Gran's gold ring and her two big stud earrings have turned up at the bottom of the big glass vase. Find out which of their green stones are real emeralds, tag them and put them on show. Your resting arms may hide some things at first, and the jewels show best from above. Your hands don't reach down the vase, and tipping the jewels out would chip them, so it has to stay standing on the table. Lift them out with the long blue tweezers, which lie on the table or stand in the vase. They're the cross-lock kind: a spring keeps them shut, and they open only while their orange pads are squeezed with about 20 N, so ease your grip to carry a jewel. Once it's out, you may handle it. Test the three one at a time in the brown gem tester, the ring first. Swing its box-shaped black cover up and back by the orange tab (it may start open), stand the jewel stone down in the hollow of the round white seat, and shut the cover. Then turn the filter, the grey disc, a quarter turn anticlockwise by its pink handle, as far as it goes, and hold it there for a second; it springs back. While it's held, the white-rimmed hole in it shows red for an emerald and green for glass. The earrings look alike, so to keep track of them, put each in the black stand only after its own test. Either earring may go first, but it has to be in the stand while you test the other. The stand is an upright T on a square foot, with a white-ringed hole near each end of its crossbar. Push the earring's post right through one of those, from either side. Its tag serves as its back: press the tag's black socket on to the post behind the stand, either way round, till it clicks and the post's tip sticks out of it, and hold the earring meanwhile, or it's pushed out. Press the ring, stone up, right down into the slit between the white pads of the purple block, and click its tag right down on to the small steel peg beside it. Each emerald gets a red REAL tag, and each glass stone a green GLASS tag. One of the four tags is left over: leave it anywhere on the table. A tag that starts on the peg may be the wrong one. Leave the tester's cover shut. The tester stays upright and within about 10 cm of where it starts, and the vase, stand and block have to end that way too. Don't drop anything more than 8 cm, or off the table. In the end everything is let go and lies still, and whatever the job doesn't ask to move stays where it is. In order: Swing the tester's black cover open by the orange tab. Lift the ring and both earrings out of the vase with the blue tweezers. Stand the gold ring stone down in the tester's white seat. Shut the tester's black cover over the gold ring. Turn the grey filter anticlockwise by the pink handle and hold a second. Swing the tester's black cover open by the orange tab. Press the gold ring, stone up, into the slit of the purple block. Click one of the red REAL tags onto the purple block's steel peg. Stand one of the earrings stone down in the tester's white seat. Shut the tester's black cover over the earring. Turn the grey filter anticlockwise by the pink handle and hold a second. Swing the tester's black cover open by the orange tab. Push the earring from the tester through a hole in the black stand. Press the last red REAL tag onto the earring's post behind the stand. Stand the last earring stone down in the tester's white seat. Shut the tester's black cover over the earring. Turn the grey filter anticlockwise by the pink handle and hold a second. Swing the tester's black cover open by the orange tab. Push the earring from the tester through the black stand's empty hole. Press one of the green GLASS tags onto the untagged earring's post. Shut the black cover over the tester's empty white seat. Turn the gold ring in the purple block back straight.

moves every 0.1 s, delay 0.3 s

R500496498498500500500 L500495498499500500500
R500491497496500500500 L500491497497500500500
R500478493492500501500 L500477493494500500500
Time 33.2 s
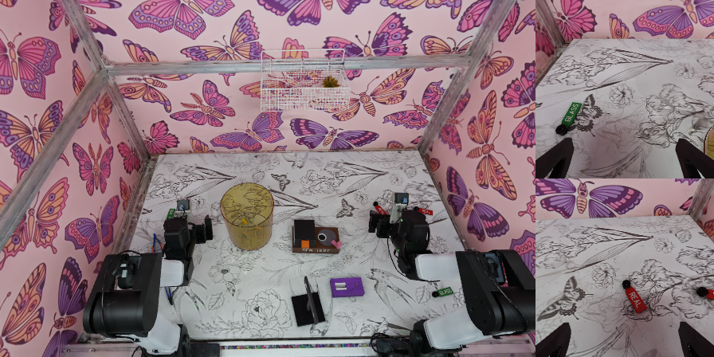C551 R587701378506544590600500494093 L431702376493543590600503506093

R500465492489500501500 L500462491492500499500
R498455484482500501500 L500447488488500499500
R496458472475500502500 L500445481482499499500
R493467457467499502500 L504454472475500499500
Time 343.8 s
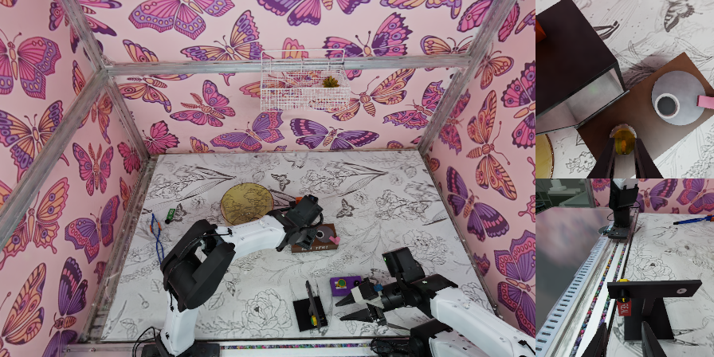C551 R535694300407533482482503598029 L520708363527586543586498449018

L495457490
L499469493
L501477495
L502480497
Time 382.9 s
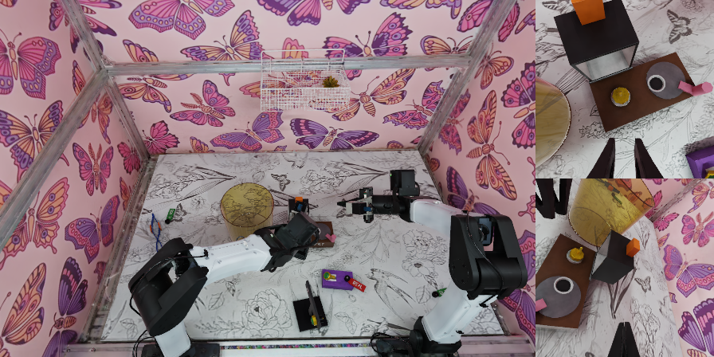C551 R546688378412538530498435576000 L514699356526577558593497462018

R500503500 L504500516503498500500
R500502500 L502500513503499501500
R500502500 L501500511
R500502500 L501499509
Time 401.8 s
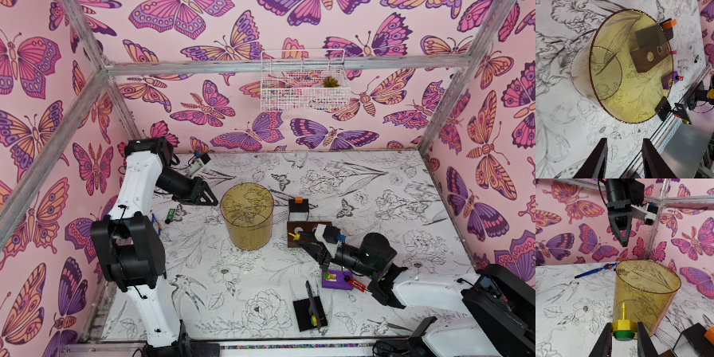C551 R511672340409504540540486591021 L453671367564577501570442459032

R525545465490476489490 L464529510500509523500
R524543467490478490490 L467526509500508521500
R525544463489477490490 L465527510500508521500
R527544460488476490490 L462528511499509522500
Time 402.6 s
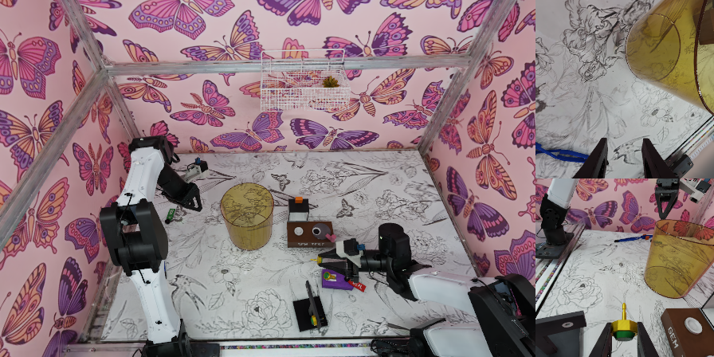C551 R527689331403523510507489599021 L437686373535593494578467447032

R509523460486485498490 L463525511497510521500
R499514460487488500490 L460526511496511522500
R495508469488492501490 L465521509497509520500
R493505476489494502490 L463523509496510520500
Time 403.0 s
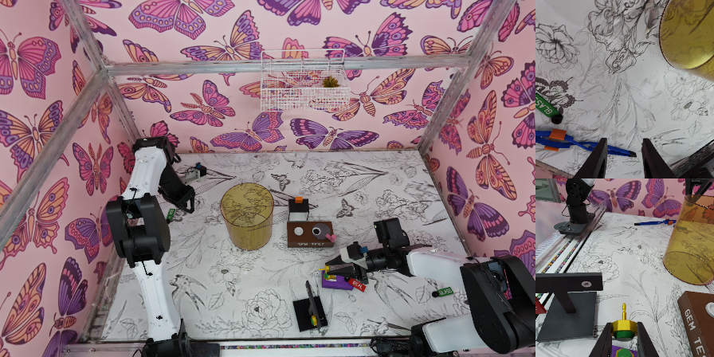C551 R533697328405532494491492599021 L429694377519598490577478440032

R494505480489497502490 L464522508495510520500
R495505481489498502490 L465520510495509519500
R497506482488499501490 L468519508495508518500
R499504485489499501490 L471516505495507516500
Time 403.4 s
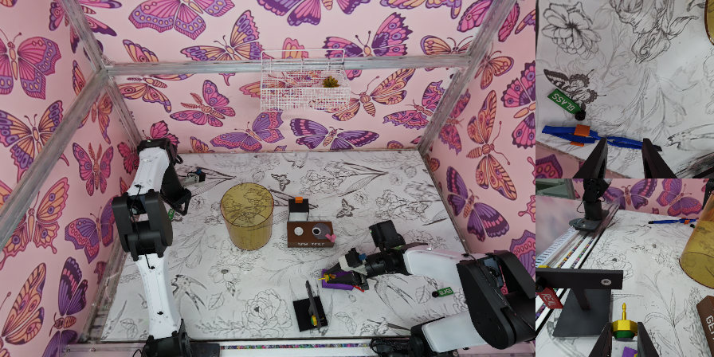C551 R531698323406532487483492598021 L419702380502599485573489432032

R500504486489499501490 L474512504495506515500
R501505485489499500490 L477509504496505513500
R502505484489498500490 L480508502496504512500
R502506484489498500490 L483507499496504510500
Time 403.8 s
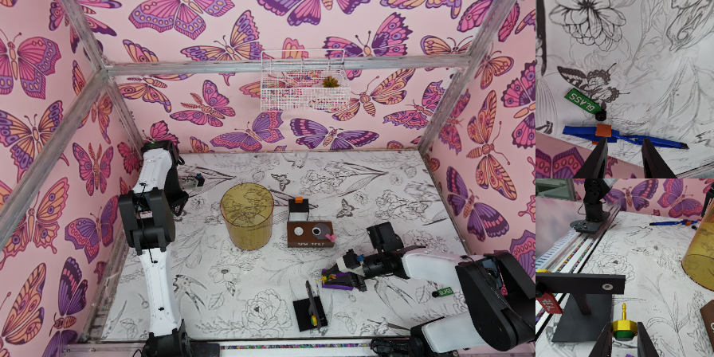C551 R530698323406532487483492598021 L413707383489598482568494427032

R502505485490498500490 L484506499496503509500
R501504488492498501490 L484506500496503509500
R500502492494499501490 L484507500496503509500
R500501496497499501490 L485507498496502509500
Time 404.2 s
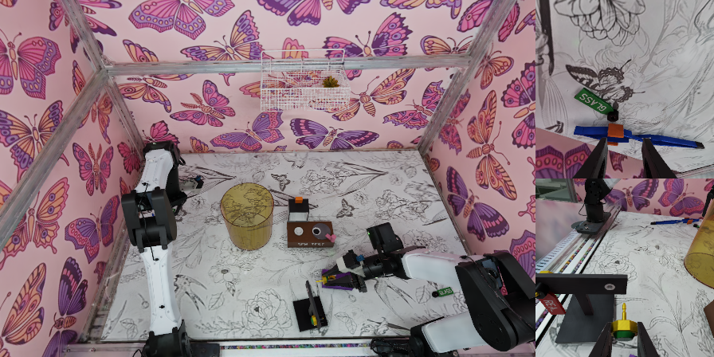C551 R530699322406532485483496599021 L410709384484597481566496425032

L488505496496502508500
L490502497497501507500
L491501497498501506500
R500499502 L492502497498500505500
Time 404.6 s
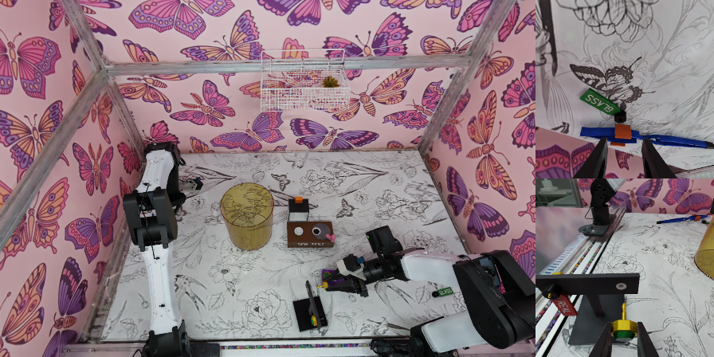C551 R530700319406530482482502598021 L408711385480596480564497423032

R500499502 L492502497498500505500
L493502497498500505500
R500499502 L495503497498500503500
R500499502 L498503498
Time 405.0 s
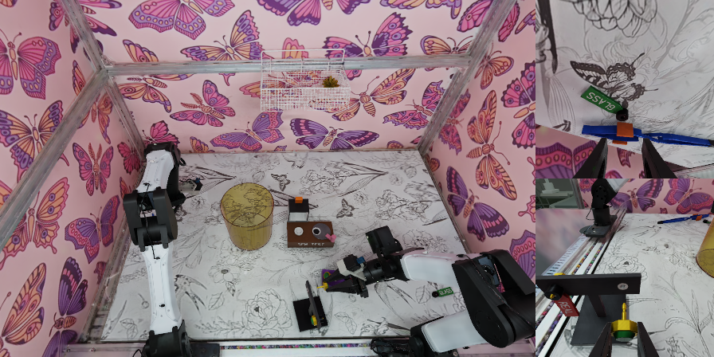C551 R530700318406530482482503598021 L407711385478595480563498423032

R500499502 L500503498
R500499502 L500502498
R500499502
hold
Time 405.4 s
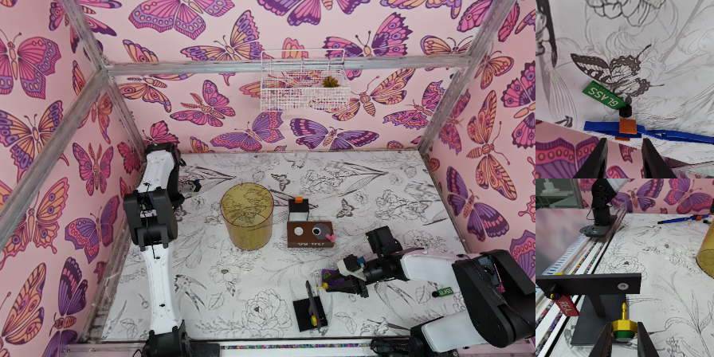C551 R530700318406530482482503598021 L405711385475594479563499422032

hold
hold
hold
hold
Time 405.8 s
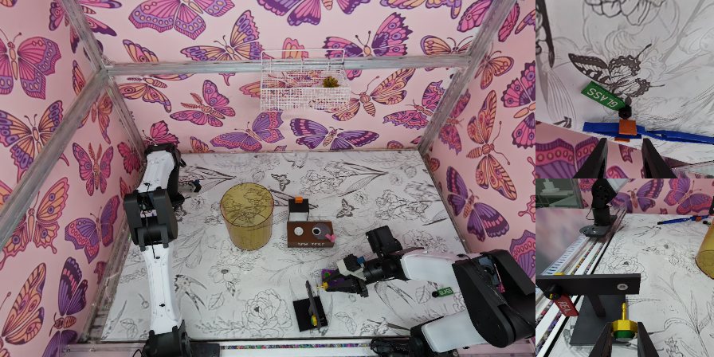C551 R530700319406530482481502598021 L405711385475594478563499422032

hold
L500503500
L499506499
L496512498
L495513499
L494511501503500501500
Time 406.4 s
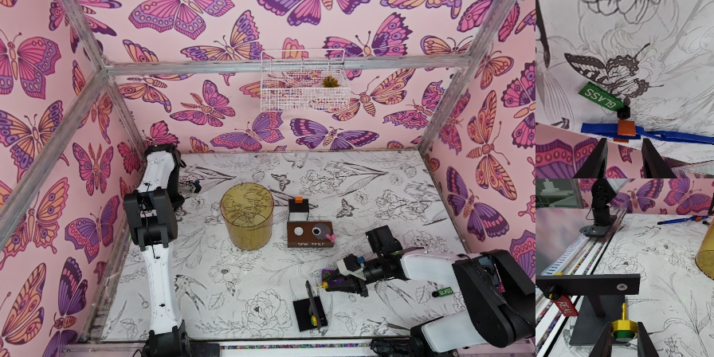C551 R530699319406530482481502598021 L405712384475594477563498422032

L496504505505501501500
L497500507505501501500
L497497508505502501500
L496500507505502501500
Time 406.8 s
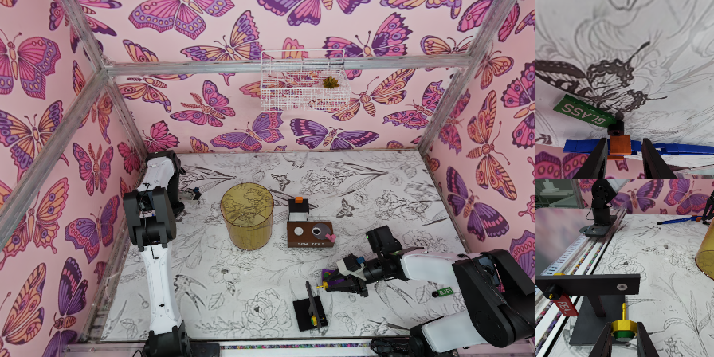C551 R530699319406530482481502598021 L404719381476593474564495423032

L496502506505501501500
L496504505504501500500
L495506505504501500500
L496503504
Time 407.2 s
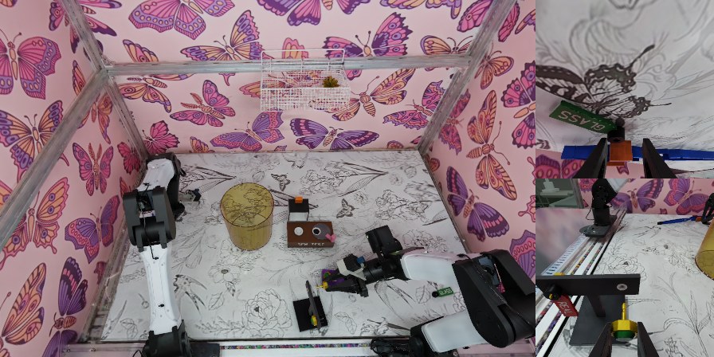C551 R530699319406530482481502598021 L404720381475594475564496423032

L498500505
L498500505
L498500505
L498500505
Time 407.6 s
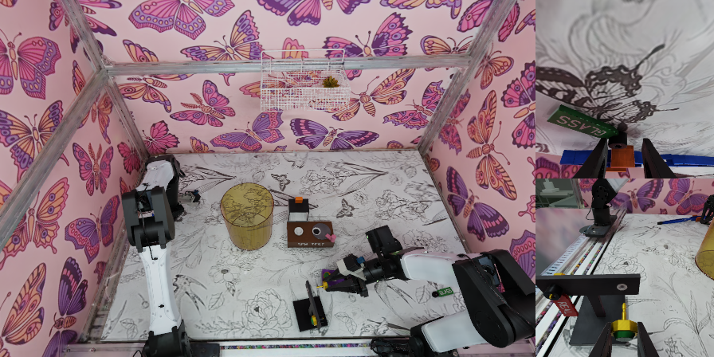C551 R530699319406530482481502598021 L403721381475594476564498423032

L497500505
L498500505
L498500504
L498500503
L499500503
L500500502
